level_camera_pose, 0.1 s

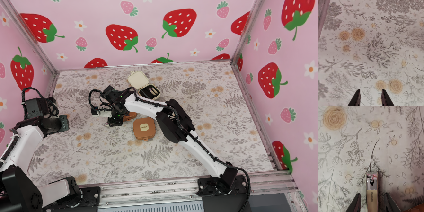R -258 821 455, -49 87 0, -3 -1 100, 33. L -450 728 396, -13 86 50, 97 0 26, 29. Camera 849, -2 83 56, 100 2 0
R435705364451587500497499600033 L388682349487586550597500526029

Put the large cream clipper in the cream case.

R436707364451587499498500600034 L388682349487585550597500526029
